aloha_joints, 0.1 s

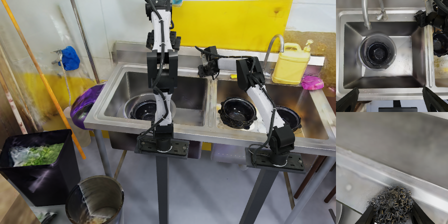R joints 30 155 130 -18 5 4, 601 95 270, 67 29 -69, 40 -92 1, 45. L joints 11 78 100 -84 7 11, 283 270 569, 49 -2 -87, -2 -100 1, 92. Camera -698 103 1085, 74 12 -66, 15 -99 0
[0.199, 1.360, 1.739, -1.459, 0.115, 0.194, 1.00, 0.519, 2.710, 2.267, -0.322, 0.088, 0.062, 0.49]

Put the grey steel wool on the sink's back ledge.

[0.199, 1.360, 1.739, -1.459, 0.115, 0.194, 1.00, 0.517, 2.719, 2.273, -0.325, 0.080, 0.064, 0.28]
